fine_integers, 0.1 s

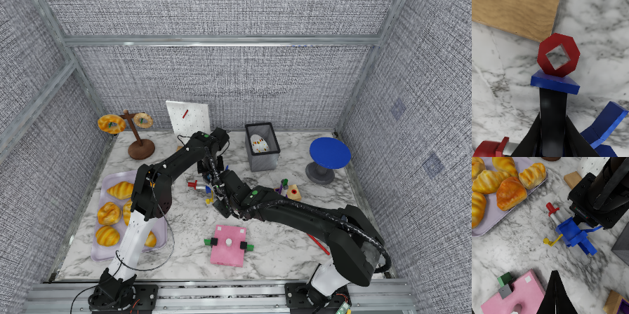R 280 4 143, 50 42 -76, 75 -65 14, 0. L 448 51 53, 18 2 -98, 13 -99 0, 25. Camera -128 -44 878, 63 -1 -78, -1 -100 0
27976,412,14271,-25143,-12329,-10064,0,44767,5073,5345,-31103,-1988,-2866,2528

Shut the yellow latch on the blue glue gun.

29358,5549,14970,-23384,-9401,-12600,0,44778,5069,5347,-31104,-1989,-2873,0
